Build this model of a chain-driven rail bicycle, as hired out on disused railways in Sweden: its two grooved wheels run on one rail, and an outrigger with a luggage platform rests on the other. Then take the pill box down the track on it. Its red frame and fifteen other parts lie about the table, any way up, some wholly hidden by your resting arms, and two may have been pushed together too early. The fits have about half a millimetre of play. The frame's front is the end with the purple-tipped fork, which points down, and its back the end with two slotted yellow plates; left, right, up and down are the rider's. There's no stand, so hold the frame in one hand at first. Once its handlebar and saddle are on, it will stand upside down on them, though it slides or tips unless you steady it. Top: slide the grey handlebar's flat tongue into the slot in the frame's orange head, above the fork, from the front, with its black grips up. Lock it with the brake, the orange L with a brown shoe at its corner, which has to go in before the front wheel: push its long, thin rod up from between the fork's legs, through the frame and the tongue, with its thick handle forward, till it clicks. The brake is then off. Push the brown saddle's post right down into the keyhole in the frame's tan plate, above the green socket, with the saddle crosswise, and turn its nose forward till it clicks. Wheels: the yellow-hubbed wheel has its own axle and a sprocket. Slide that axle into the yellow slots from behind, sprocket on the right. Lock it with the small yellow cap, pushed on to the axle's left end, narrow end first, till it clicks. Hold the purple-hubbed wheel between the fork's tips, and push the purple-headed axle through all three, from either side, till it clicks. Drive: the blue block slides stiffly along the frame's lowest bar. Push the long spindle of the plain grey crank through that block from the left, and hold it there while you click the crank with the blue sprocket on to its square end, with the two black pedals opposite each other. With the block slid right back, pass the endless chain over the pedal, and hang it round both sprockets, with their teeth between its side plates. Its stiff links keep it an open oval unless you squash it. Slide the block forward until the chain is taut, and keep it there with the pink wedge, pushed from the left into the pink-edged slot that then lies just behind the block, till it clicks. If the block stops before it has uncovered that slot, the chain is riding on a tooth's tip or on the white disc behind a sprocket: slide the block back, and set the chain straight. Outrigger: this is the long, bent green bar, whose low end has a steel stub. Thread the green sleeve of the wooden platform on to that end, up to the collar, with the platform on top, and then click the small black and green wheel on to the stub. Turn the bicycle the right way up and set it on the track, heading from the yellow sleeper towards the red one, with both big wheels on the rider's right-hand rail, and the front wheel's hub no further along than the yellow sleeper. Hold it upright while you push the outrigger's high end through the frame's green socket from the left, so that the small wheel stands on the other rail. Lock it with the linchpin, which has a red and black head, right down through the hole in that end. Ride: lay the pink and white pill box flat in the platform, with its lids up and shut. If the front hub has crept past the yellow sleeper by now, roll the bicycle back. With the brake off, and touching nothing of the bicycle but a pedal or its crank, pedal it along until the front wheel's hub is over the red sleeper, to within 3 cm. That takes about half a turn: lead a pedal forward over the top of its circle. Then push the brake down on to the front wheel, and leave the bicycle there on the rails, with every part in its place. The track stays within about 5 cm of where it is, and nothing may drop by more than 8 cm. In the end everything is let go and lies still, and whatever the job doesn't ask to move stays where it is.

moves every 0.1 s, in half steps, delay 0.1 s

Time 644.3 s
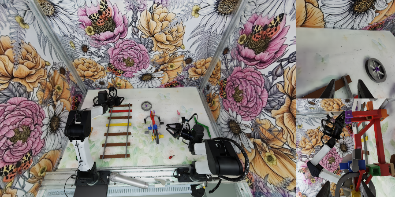C550 R538682342410507544506600496042 L451696412554546571583460462033

R531480533470512462500 L371600544491474562500
R518504570473510453500 L400588528490480550500
R510510601487508443500 L422572518492486539500
R498528620500502436495 L454548512494490524500
